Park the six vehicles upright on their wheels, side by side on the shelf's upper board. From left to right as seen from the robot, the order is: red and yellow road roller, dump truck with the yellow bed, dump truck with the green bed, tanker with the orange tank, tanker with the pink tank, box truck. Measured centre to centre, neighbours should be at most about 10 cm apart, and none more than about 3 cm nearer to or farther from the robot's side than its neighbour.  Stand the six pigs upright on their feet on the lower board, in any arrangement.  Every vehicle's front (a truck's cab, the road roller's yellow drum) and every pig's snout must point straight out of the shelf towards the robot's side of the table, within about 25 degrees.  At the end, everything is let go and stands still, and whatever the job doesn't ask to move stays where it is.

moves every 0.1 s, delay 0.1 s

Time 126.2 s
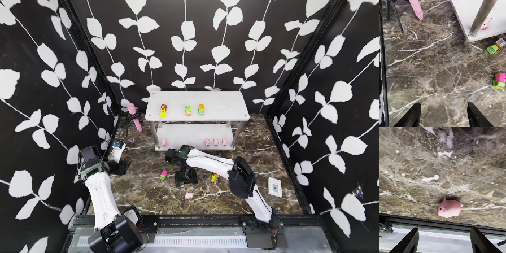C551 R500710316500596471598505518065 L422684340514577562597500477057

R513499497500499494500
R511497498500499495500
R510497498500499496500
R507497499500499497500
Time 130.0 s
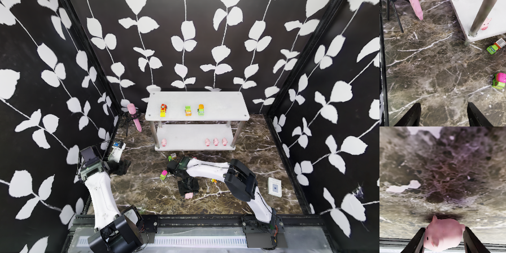C551 R504723310505596472598501519047 L422684340514577562597500477057

R501503499499500499495
R501503499499500499495
R501503500499500499495
R501502500500500499495
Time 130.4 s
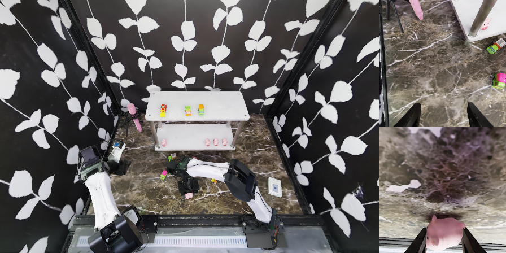C551 R504723310505596471598501519042 L422684340514577562597500477057

R501502500500500499495
R504486505504496498508
R508471509508493497500
R493462528522485502500
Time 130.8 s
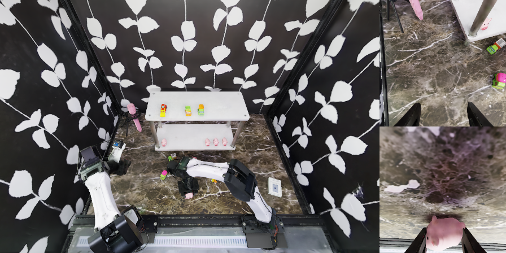C551 R504723310506596472598500520042 L422684340514577562597500477057

R479456546534478509500
R471451558541473515500
R469447564544471518500
R467441567543471521500
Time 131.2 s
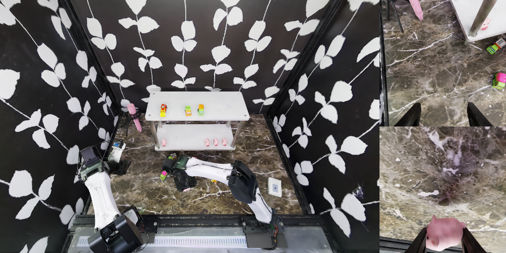C551 R500717318505600492594498535042 L422684340514577562597500477057

R465439567542470523500
R464440563538469526500
R461439560535467529500
R461439562533467532500
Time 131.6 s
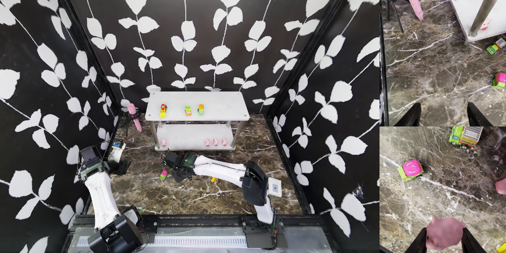C551 R491705332483596523579500561042 L422684340514577562597500477057

R458437562533465534500
R461447559531464536500
R463456557530463536500
R469462555528462537500
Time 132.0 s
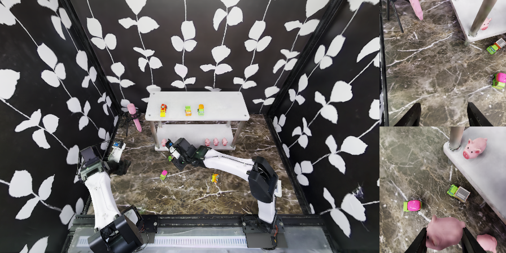C551 R484698350452581533558502581042 L422684340514577562597500477057

R470463554527462539500
R475479552523464536500
R482494547519466533500
R485499541514474527500
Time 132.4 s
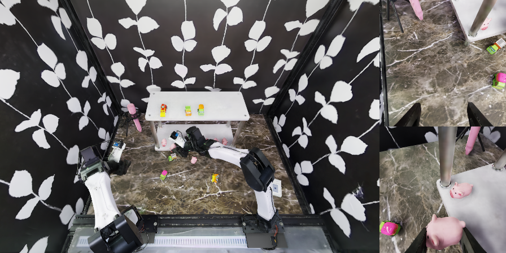C551 R480700370420555522528503596042 L422684340514577562597500477057

R487496538512481523500
R487491527511490516500
R488493520509496510500
R492495510506499505500
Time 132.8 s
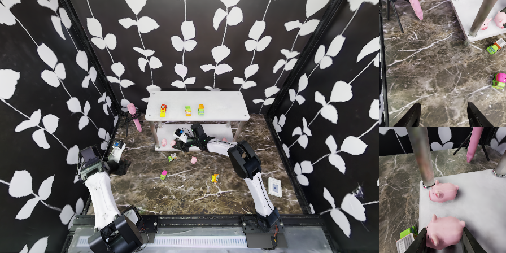C551 R478708382410541512515504599042 L422684340514577562597500477057

R495498507504501502500
R498498505503501502500
R498498505503501501500
R498498505503501501500
R498497505503501501500
R498498505503501501500
R498498505503501501500
R498498505503501501500
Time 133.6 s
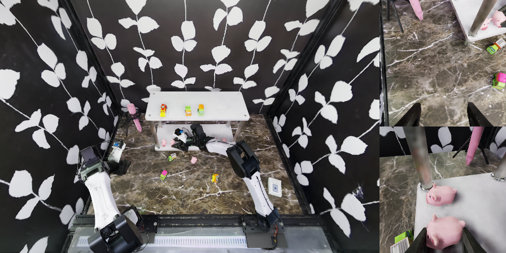C551 R477708383409539512514503599042 L422684340514577562597500477057

R498498504503501501500
R499498503
R499498502
R500498501
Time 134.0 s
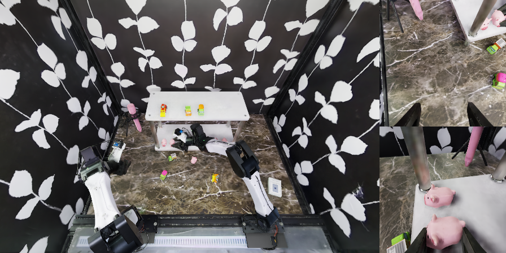C551 R477708384409539512514502599042 L422684340514577562597500477057

R500498500
R500498500
hold
hold
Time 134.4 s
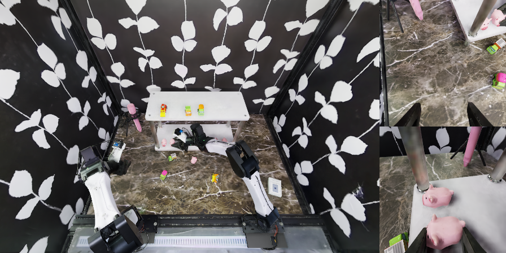C551 R477708384409539514515501599041 L422684340514577562597500477057

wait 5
R500498499500499500539
R500498499500499500539
R500498499500499500522
R501497499
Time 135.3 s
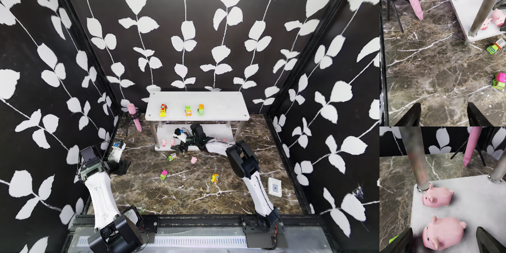C551 R477708384409539514515501599079 L422683340514577562597500477057

R513489494499498500500
R525481489497497499500
R528462493499508502500
R526443502502521505500
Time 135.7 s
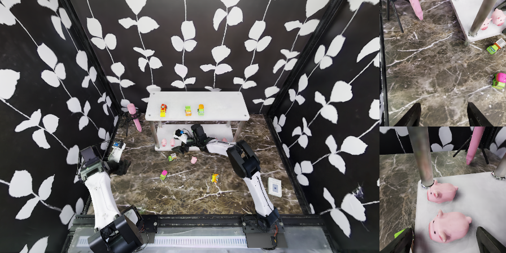C551 R478709383409540512514501599080 L422683340514577562597500477057

R519437496504530508500
R513438490506535510500
R498455466506532512495
R487469453506529513495
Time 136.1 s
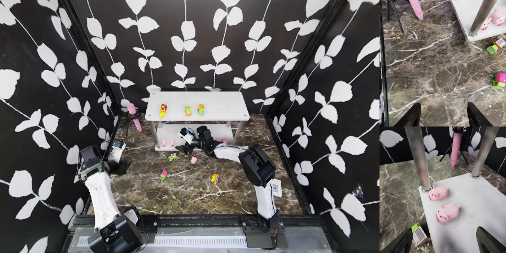C551 R486697376414539533537501593079 L422683340514577562597500477057

R481493443504522511493
R480507439502517509495
R484512443501512506493
R486513446501509505495
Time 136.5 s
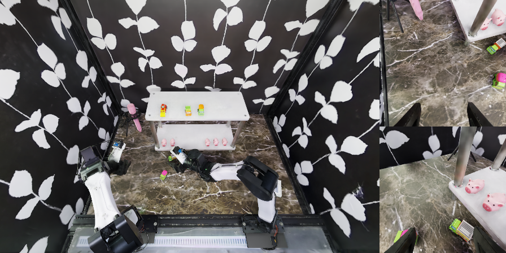C551 R478701354418537543547501588072 L422683340514577562597500477057

R487509461501506505500
R488511472501504504500
R494512490500502502500
R499512500500501500500
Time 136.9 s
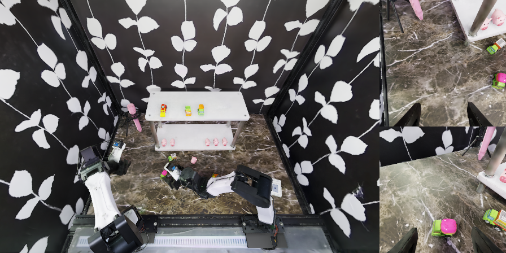C551 R472706335418537543547500588067 L422683340514577562597500477057

R502505505
R501500505
R500497504501502503500
R500496503501501503500
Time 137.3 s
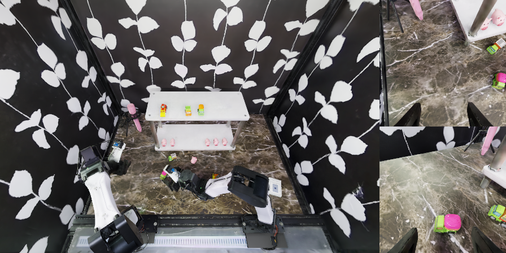C551 R472710333418539543546500589067 L422683340514577562597500477057

R500496504500501503500
R501496504500502502500
R501497503
R501498503
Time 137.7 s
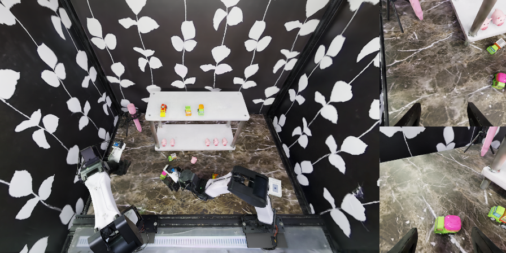C551 R471710334418538543546500589067 L422683340514577562597500477057

R501499502
R501499502
R502500502
R502501502
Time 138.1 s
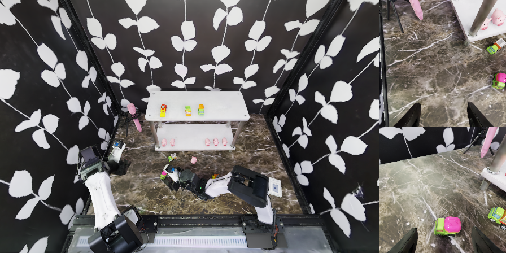C551 R471709334418537543547500589067 L422683340514577562597500477057

R501501501
R501501501
hold
hold
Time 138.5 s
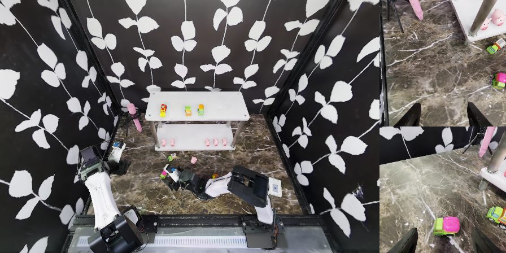C551 R471709334418537544548501588067 L422683340514577562597500477057

hold
R495505507501504503500
R490510513501509505500
R485520514501508504500
R481523512502504503500
R483516508502501503500
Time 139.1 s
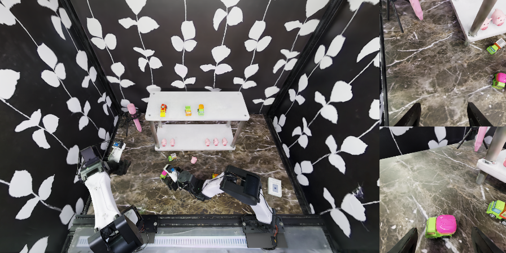C551 R471716337421537549553501585067 L422683340514577562597500477057

R485511504502499502500
R489504501501498502500
R491500500501498501500
R493497499501498501495
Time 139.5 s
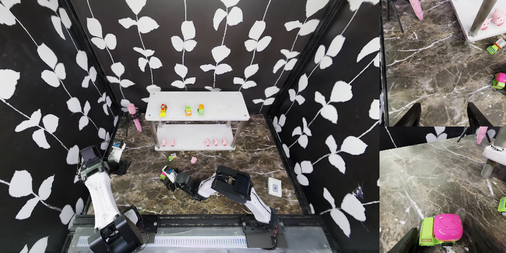C551 R468723339422538550554500584067 L422683340514577562597500477057

R493497498501498501495
R493497497501498501494
R493497497501498501494
R494497498501498501494
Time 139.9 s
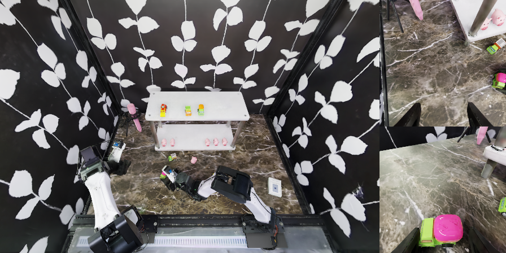C551 R468723339422538550554500584060 L422683340514577562597500477057

R494497498501498501494
R495497499501499501494
R496498498501499501494
R497498499500499500494
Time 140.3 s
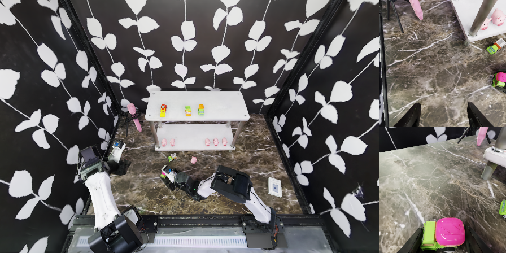C551 R467723339422537550554501584052 L422683340514577562597500477057

R499499498500499500494
R499500498500499500494
R500500498500499499494
R500500499500499499495
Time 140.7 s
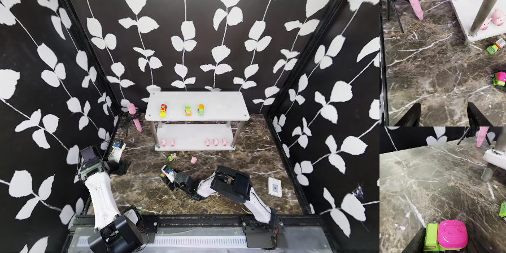C551 R466723340421536550554501584046 L422683340514577562597500477057

R500501499500499499495
R505491497499498498507
R511482496499497496500
R525462497501495498500
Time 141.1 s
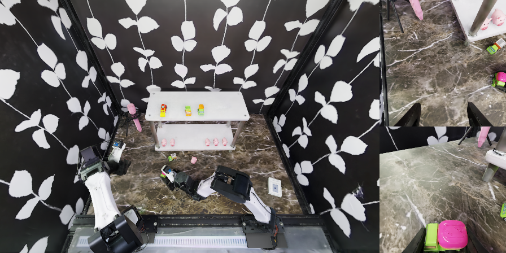C551 R466722339421537549553500585046 L422683340514577562597500477057

R537443499503493502500
R546436503503494504500
R550439505501494503500
R551446501499494499500
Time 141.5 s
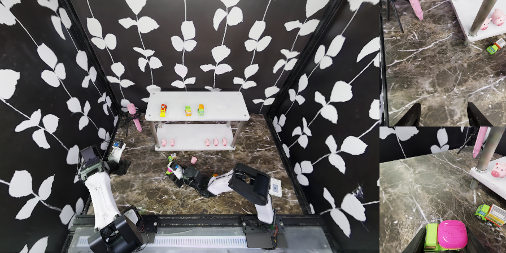C551 R477707339418535545548499588046 L422683340514577562597500477057

R550453497497493497500
R549450496496493496500
R548449496495493496500
R549449494494492495500
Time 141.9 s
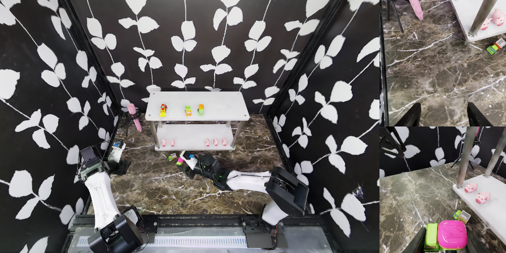C551 R492685342415531543545500589046 L422683340514577562597500477057

R548447493494491494500
R547442493494490495500
R547440492494490496500
R545445493493489496500
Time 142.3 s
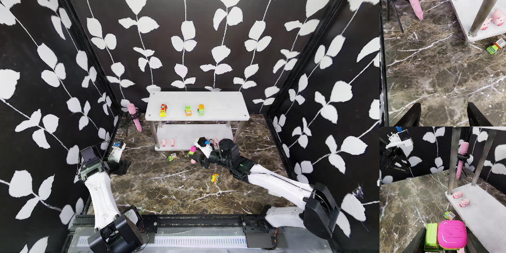C551 R507663345413531539541500591046 L422683340514577562597500477057

R543450495491488496500
R540452498491487497500
R538453500492486498500
R532460506493484499500
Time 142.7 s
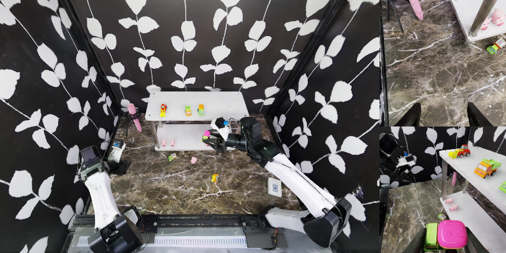C551 R521639351411531534536500593046 L422683340514577562597500477057

R528466512494483500500
R520479520495483501500
R514488526496482502500
R505503532496482502500
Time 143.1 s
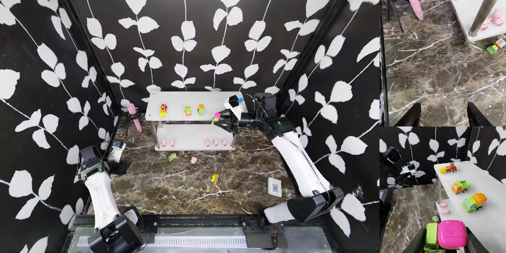C551 R530625363408530525526498597046 L422683340514577562597500477057

R500512538497482503500
R495520534498485503500
R493522530499488503500
R495519517499494502500
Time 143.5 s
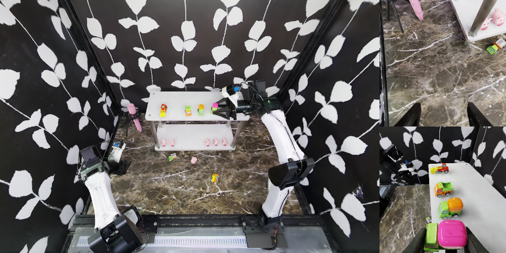C551 R530628378405529514514498599046 L422683340514577562597500477057

R497512510501499502500
R500508500499500501500
R501505496497500501500
R503501494496501500500
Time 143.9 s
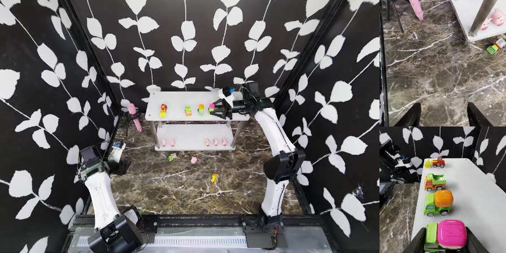C551 R528636385404528510509497600045 L422683340514577562597500477057

R503501493495501499500
R503501493495501499500
R503501493495501499500
R503501493495501499500
R503501493495501499500
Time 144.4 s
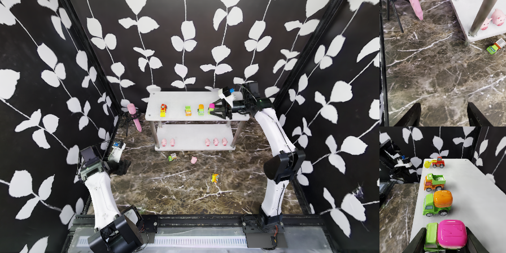C551 R528636385404527510509496599045 L422683340514577562597500477057

R503501493495501499500
R502501494496501499500
R501501496497501500500
R501501498
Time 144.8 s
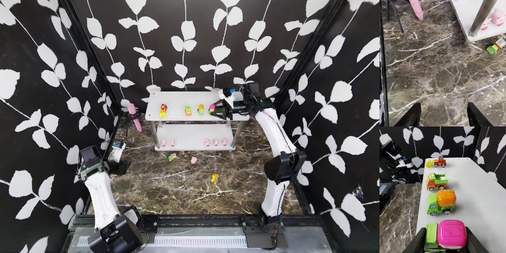C551 R528636384404528509510499600045 L422683340514577562597500477057

hold
R500500502
R499500503
R499500503
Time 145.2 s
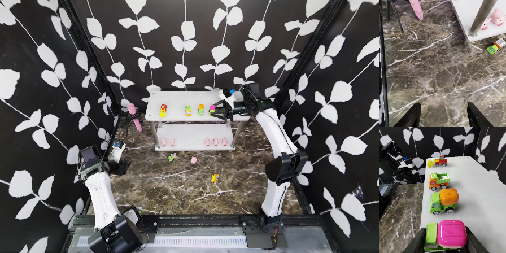C551 R528636383405528509510502599045 L422683340514577562597500477057

R500500503
R500500502
hold
hold
hold
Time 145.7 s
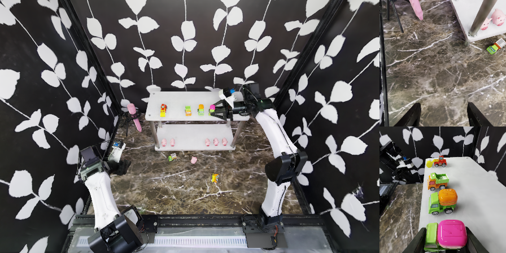C551 R528636383405528510510501599045 L422683340514577562597500477057

hold
hold
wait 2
R500500500500499500533
R500500500500499500533
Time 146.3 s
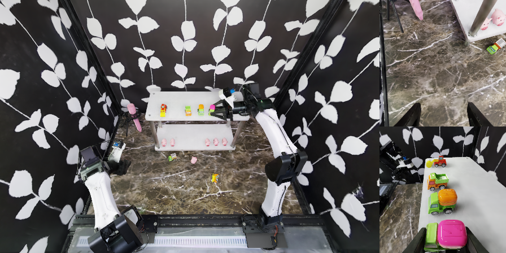C551 R528636383405528510510500599052 L422683340514577562597500477057

R500499500500500500519
R501498500
R510495495497498500500
R519491489494497500500
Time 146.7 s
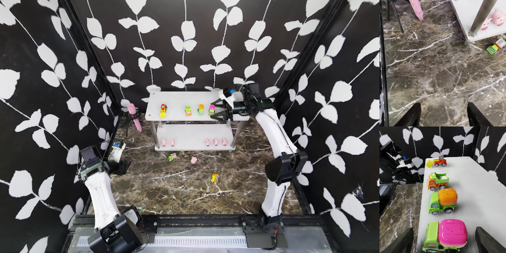C551 R528636383405528510510501599077 L422683340514577562597500477057

R522482494498500501500
R521479499500503501500
R511481501503508502500
R505479503506513504500
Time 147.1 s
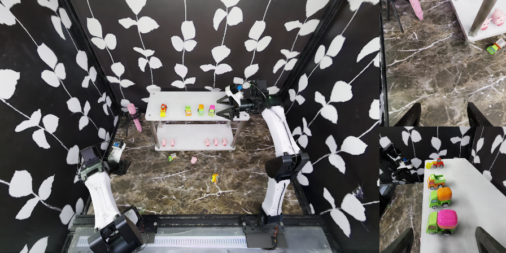C551 R535630383405529513513500599077 L422683340514577562597500477057

R504481497505520506500
R505470492508526507500
R508466486510534509500
R509466484510539510500
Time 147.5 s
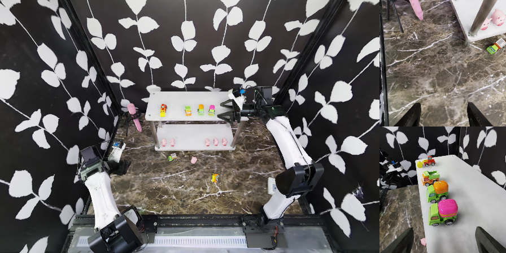C551 R537632380409528529531504595077 L422683340514577562597500477057

R514478480507545509500
R518485480506550508500
R517499476503549505500
R515509473502547503500
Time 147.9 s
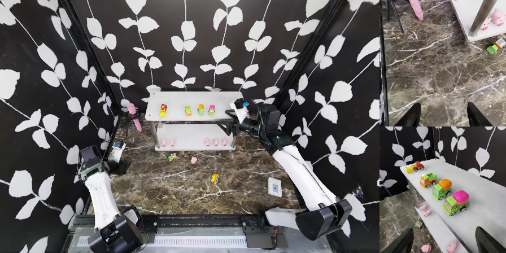C551 R537631367424525561563502578077 L422683340514577562597500477057

R499525473499533500496
R484538472496520498500
R468550478497500496495
R456556482499485496500
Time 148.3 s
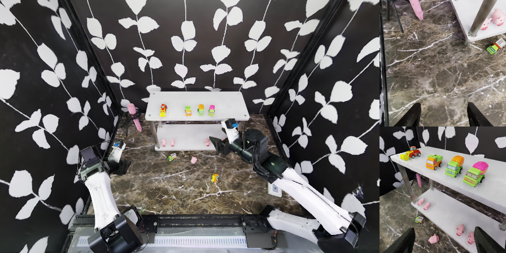C551 R530643352439531573577501564074 L422683340514577562597500477057

R462555496504481500500
R466552505508479503500
R473547511511480506500
R477540516515481509500
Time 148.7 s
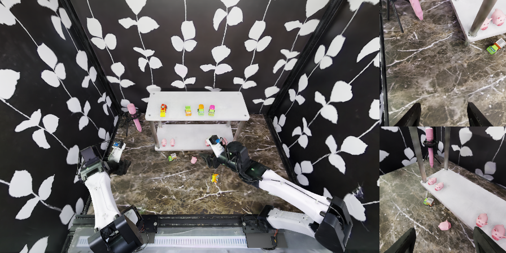C551 R521671349431541560566501575072 L422683340514577562597500477057

R480537518516482510495
R483537518516483510495
R486532518514486509500
R487528518513489509500
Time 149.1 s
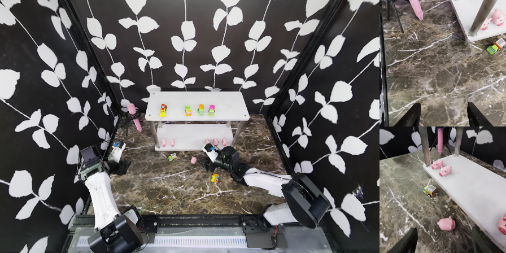C551 R518693354424541550556501583068 L422683340514577562597500477057

R488518516510492508500
R489514514508495506500
R493507509505498504500
R496503507503501502500
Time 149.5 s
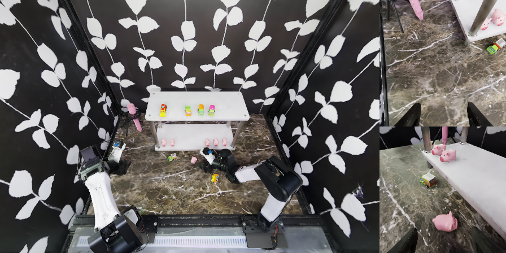C551 R516709357420539545549502587068 L422683340514577562597500477057

R497496507503501502500
R497492507504501502500
R497492507504501502500
R497492507504501502500
R497492507504501502500
R497492507504501502500
